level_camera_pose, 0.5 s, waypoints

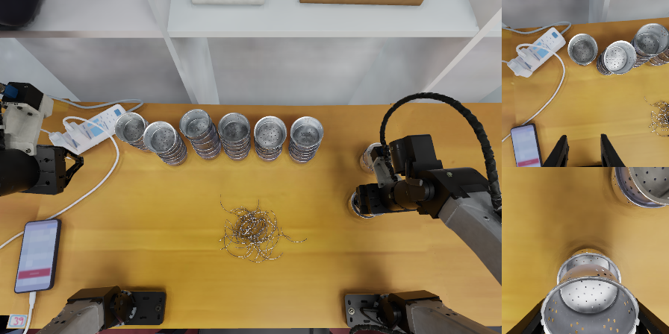R 297 622 146, -2 99 15, 100 0 9, 75. L -308 403 162, 3 87 49, 100 1 -7, 33. Camera 699, 0 94 35, 100 0 0
R574655286498599515600500509075 L423601290503587549600501493033

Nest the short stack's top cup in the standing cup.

R574660287499599515600500509069 L423601290503587549600501493034
